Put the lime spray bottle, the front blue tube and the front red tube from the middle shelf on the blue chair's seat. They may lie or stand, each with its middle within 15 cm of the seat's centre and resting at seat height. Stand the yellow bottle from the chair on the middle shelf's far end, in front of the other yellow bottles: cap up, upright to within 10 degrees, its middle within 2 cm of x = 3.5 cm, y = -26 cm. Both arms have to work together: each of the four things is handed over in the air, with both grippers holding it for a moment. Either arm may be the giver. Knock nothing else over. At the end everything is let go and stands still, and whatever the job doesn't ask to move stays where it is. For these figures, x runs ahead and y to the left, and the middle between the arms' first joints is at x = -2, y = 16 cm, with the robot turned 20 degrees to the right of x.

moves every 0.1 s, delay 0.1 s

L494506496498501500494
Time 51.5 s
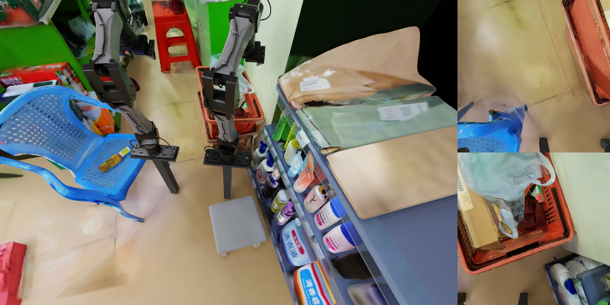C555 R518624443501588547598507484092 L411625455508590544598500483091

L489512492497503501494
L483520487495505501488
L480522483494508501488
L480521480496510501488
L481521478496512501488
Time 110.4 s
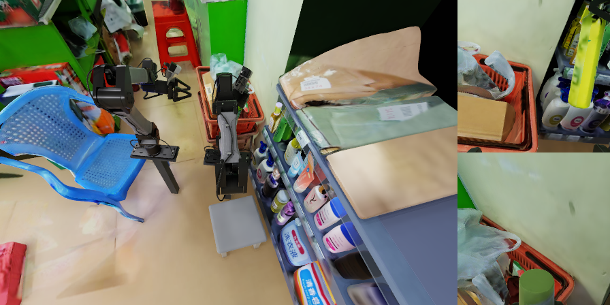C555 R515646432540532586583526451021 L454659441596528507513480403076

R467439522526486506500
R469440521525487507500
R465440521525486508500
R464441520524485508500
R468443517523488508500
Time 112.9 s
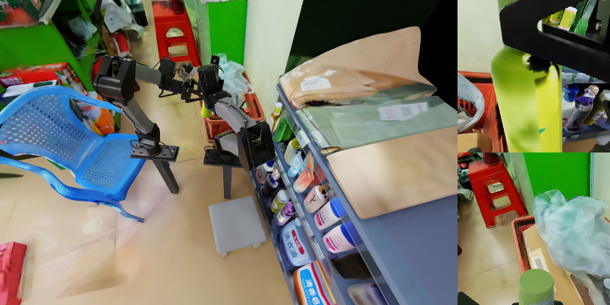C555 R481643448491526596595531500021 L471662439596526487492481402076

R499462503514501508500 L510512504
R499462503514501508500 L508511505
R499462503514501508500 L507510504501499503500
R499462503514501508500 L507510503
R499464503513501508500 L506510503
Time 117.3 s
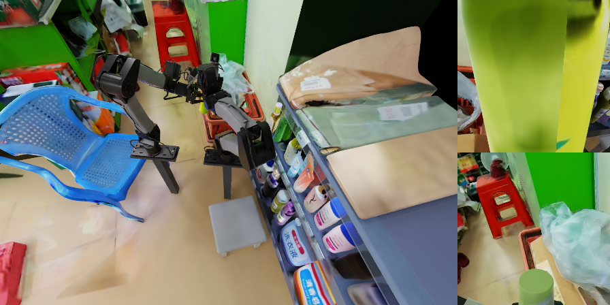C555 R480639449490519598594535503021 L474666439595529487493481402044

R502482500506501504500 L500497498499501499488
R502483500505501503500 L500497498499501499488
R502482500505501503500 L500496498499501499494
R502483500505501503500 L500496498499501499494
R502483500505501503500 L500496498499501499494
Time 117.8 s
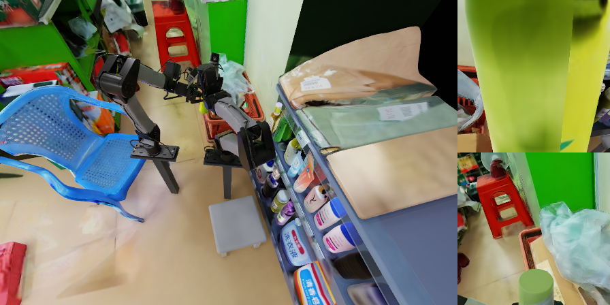C555 R480639449490519598594535503021 L474666439595529487493481402043

R502482500506501503500 L500497498499501499504
R502483500505501503500 L500496498
R502482500506501504500 L500497498
R502483500505501504534 L500497498
R502483500505501504534 L500496498
R502485500504501503520 L500496498
R498487500504499503500 L500497497
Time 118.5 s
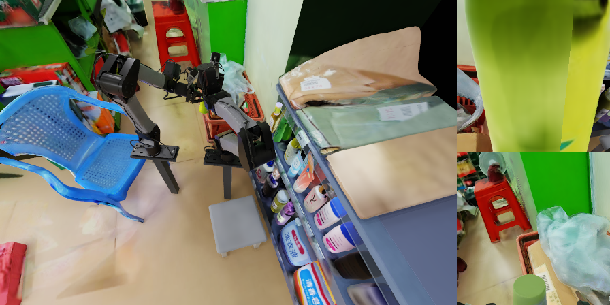C555 R481637449492516598594535501054 L474667439595529488494480402043

R499490500503499502500 L500496498
R499495499 L501496498
R500496489500500501500 L501496498
R500496479500502501500 L501496498
R500497473499504501500 L501496498
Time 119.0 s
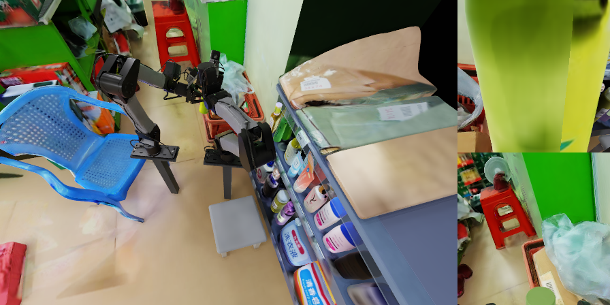C555 R479633447489511599593537506054 L474667439595530488494479402043

R505503474497508499500 L500495498
R521509477494515498500 L497492498501502498500
R534514478492519498500 L493490499502503497500
R549516482490521498500 L489487500502502496500
R556519485489521498500 L487482501503502495500
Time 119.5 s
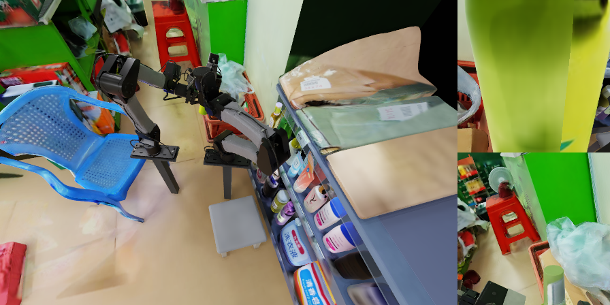C555 R482630437496509600591541500054 L473668438594531487494477403043

R557523488487520498500 L486477503504502494500
R541524491488514497500 L491474501504504493500
R534525489487511498500 L488472502503501493500
R532526487486509500500 L483473502500499494500
R535525485486510501500 L480473502499497494500
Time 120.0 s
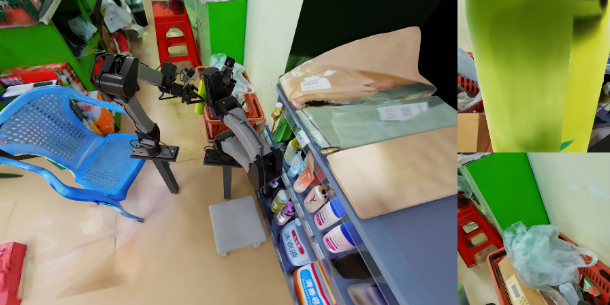C555 R500633434519516597588541476054 L467668439594533489498474403043

R537525482486511502500 L475472503497493495500
R533528481485510503500 L470472502495491496500
R524527483486507503500 L475473501496492496500
R522527481486507503500 L472474501494490498500
R523528479486507504500 L468476500492488499500
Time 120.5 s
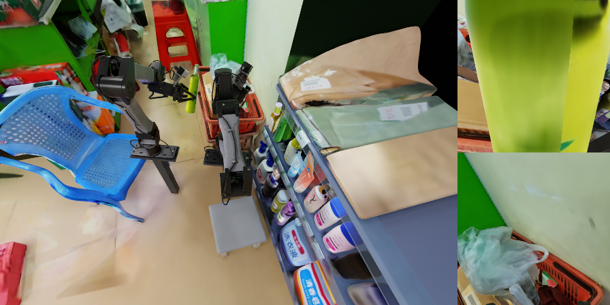C555 R516638427538527588579541453054 L455666442594535501515464408043

R518524481488506503500 L473477500494490499500
R518524479487507503500 L471480500493489500500
R514525479487505504500 L469482498491488502500
R524527472486511504500 L462483498489484503500
R524528469486512505500 L458483498488482504500
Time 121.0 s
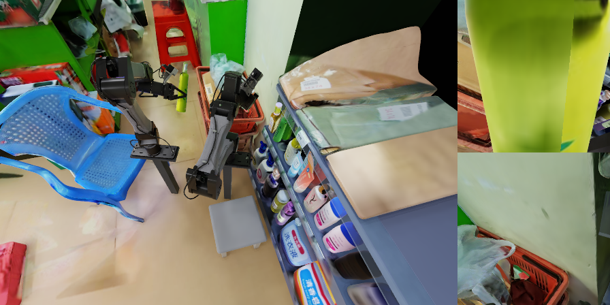C555 R529643417556537574564538433054 L441665443590541515535452419043

R518529470486509506500 L459484494487482504500
R515530470487509507500 L460484492486482504500
R512531470488508507500 L460485490486483504500
R511533471488508508500 L460485488486483504500
R503530481490503507500 L474485489490489502500
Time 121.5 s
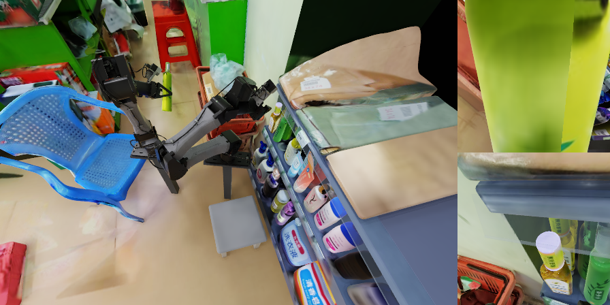C555 R539648404570544556546532417054 L425664443581552528557444440043

R502533482491503508500 L476487488490489502500
R504538478491504510500 L474488487489488502500
R505537478492506510500 L477487489490489501500
R504538477493506510500 L474487489490488501500
R502540479493504510500 L474488487488487500500
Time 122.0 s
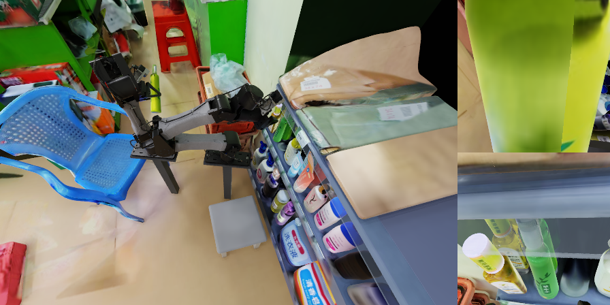C555 R544652395576549543534526410054 L415664441572561533569443455043

R504540476494507510500 L475489487488487499500
R503541474495507509500 L475490486487487499500
R503540475496506508500 L476491485487487499500
R504539472496508507500 L476491484487487499500
R505537473497507505500 L474492482486486499500
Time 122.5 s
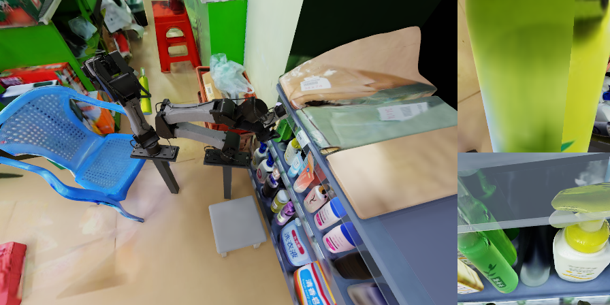C555 R547663380580555522513520403054 L402664438562569537578442476043

R506535473497507504500 L472493481485485499500
R506532475498506503500 L476493482486486499500
R507530475498506502500 L474494479486485499500
R507529474497506501500 L471495476484484499500
R505524481498504502500 L478494479487486498500
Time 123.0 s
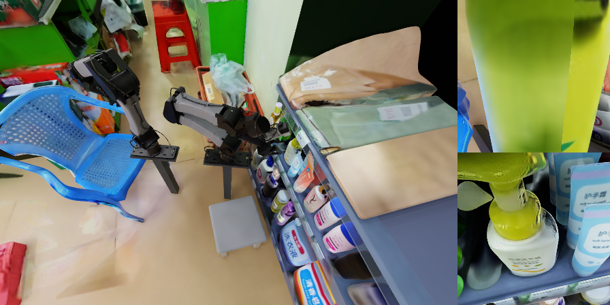C555 R550672367582557507499514401054 L390665433551577537583445500043

R504522483499503501500 L477496478486486498500
R504520483499503500500 L476497475486485499500
R502520486500503501500 L480496479488487498500
R500520489500503502500 L478498476487486499500
R500517491500502501500 L476500474486485499500
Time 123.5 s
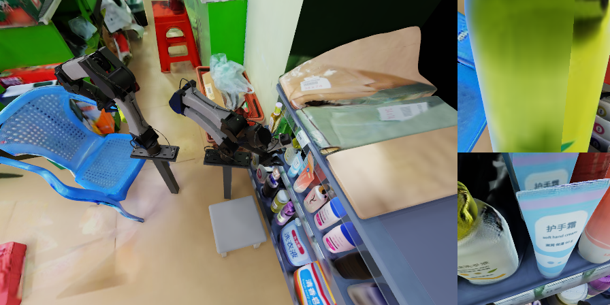C555 R552676359583556499492510401054 L379667427543584533583449522043

R499518493 L479499477488486499500
R497519494502502503500 L478502474487485500500
R497517497503501503500 L476505473486485501500
R496516499503500503500 L478504476488487501500
R496516502503499503500 L476508474487486502500
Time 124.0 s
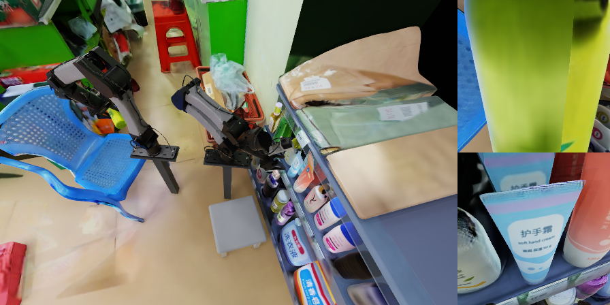C555 R553677355583555494487508401054 L370672419537589527577455545043

R495516505504499503500 L476511472486485502500
R495516506504498503500 L479509475488486502500
R495516506505499504500 L480514472487486501500
R495516506505499504500 L481518470486485501500
R495516507505499504500 L485518472487486500500
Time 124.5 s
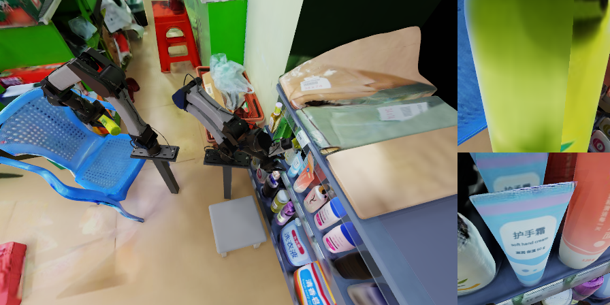C555 R553677355584554493487507401054 L361679410528594519569467564043

R494516507505499504500 L488523469486485500500
R494516506505499504500 L490527468485485499500
R494516506505499504500 L491526469486486499500
R495516507505499504500 L491529469486486499500
R494516507505499504500 L491530469486486500500
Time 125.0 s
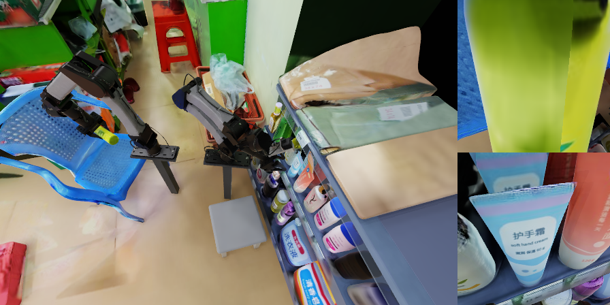C555 R553677355584554493488507401054 L356688403525596510558476578043

R494516507505499504500 L493527471487487500500
R494516506505499504500 L494530471487487500500
R494516507505499504500 L494530471487487500500
R494516507505499504500 L497524475489489500500
R494516507505499504500 L498522478490491500500
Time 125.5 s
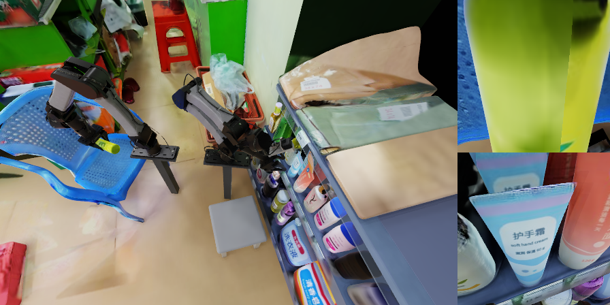C555 R553677354584554493488507401054 L353701396523597503546487588043

R494516507505499504500 L499518482492493500500
R494516507505499504500 L500518483493494499500
R495514506504499503500 L502513485494495498500
R496510505504499503500 L504511487495497498500
R497507503503499502500 L504509489495498498500
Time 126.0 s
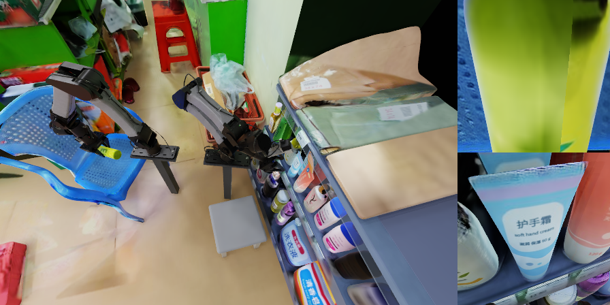C555 R552680356583556495488509401054 L351708394520598500541492591043

R498505502 L506510489496498497500
R497505502502500502500 L507510489496498496500
R498505503502500502500 L507507490496498496500
R498505503 L507506490496498497500
R498505502 L507506490496499497500
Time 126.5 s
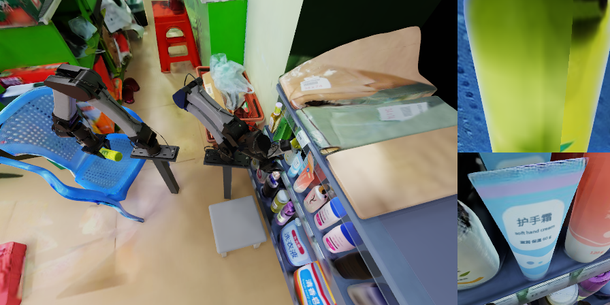C555 R552680356583555495488509401054 L351712394520598499540492591043

R497505501 L508507490497499496500
R497505501 L508505490497499496500
R498505502 L508502490497499496500
R498505503 L508500490497499496500
R498505502 L509499491497499496500
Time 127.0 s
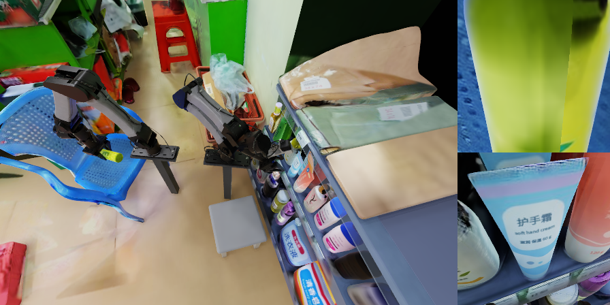C555 R552680356583555495488509401054 L351714394520598499540492591043

R497505502 L509499491497499496500
R497505502 L509499491497499496500
R498505502 L509499491497499496500
R498505502 L509499491497499496500
R497505502 L508499491497499496500
R497505502 L508499493497500496500
R497505502 L508498496498500496500
R498505502 L508499498499501496500
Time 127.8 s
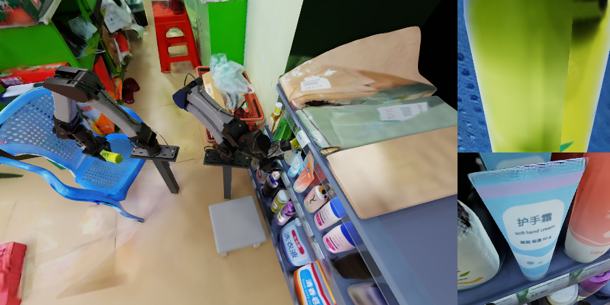C555 R552680356583555495488509401054 L351714392520598498539494592043

R498505502 L508499498499501496500
R498505502 L507499498499501497500
R498505502 L507499498499500497500
R498505502 L507499498499500496500
R498505502 L507498499499500497500
R497505502 L506498499499501497500
R497505502 L506498499499501497500
R498505502 L506498499499500497500
R498505502 L506498499499500497500
R498505502 L506498499499500497500
R498504501 L506498499499501497500
R498504501 L506498499499500497500
R498504501 L506499499
R498504502 L505499499
R498504502 L505499499
R503501502499495500500 L505506499
R508497502497490497500 L504513499
